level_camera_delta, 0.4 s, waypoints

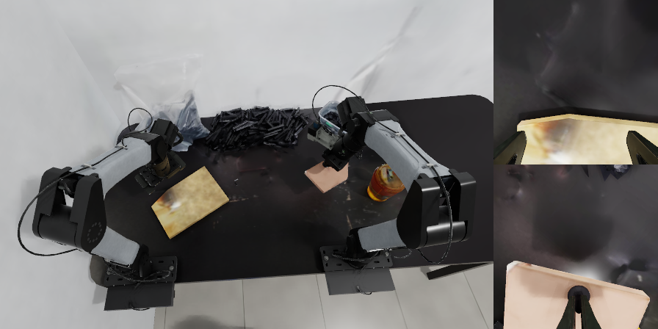R 245 729 444, -19 97 16, 68 1 73, 7. L -274 783 421, -17 97 16, 71 0 70, 92. Camera 858, -1 86 51, 100 1 0

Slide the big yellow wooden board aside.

R500500500500500500493 L497525503500500500500
